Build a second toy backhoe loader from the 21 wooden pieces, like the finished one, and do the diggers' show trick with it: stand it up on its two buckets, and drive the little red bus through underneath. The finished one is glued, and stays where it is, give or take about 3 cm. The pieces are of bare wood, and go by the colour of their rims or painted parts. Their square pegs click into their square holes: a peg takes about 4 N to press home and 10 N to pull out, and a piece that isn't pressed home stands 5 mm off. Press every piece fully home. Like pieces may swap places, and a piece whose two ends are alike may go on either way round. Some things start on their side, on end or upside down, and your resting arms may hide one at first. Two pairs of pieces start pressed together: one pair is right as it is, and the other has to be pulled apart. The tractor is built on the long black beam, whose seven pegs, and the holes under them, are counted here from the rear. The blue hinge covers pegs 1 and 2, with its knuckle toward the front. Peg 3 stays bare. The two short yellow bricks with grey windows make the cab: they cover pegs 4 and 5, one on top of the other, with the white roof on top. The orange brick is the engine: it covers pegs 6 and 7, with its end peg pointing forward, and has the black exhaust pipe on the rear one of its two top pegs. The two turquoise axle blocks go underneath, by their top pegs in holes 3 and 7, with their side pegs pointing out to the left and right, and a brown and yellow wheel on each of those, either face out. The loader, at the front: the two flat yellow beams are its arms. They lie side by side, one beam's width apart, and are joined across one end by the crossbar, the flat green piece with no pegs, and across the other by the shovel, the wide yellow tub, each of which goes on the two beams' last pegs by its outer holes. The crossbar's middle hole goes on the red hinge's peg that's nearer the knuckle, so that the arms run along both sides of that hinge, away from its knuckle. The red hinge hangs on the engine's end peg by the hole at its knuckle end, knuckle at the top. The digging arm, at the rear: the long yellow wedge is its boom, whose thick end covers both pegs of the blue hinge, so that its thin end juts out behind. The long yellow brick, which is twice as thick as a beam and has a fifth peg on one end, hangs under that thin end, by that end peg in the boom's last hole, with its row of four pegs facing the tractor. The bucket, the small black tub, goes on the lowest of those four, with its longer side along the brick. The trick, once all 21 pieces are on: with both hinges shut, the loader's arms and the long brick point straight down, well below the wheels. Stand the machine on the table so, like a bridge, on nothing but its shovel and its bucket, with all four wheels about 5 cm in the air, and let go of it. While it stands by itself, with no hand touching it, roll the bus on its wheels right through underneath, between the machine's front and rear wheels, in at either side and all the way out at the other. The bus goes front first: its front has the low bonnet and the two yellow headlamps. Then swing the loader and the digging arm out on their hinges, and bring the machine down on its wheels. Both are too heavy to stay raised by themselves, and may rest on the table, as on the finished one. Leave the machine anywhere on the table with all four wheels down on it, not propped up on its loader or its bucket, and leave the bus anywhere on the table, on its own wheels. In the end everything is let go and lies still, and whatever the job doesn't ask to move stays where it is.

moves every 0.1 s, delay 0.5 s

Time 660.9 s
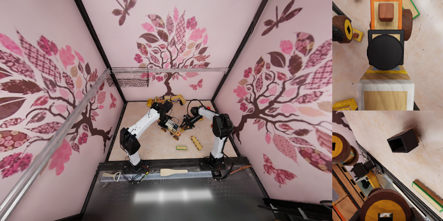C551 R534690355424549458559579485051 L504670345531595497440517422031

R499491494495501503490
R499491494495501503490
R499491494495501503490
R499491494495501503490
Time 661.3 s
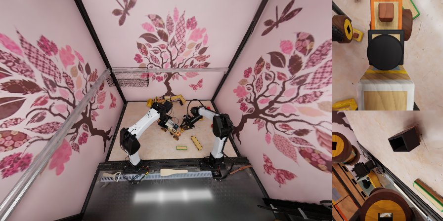C551 R534689355423549458559579484051 L504670345531595497440517422031

R499491494495501503490
R499493494495501502490
R499494496497501502490
R500497498
R500498498
hold
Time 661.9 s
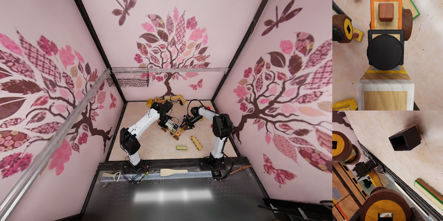C551 R533689354423547458558579482051 L504670345531595497440517422031

hold
hold
hold
R499499495498500500490
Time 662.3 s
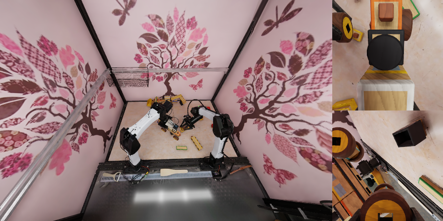C551 R533687354422545457557580480051 L504670345531595497440517422031

R498499492
R493499487
R489500485
R488501488
R489502494
R492503499
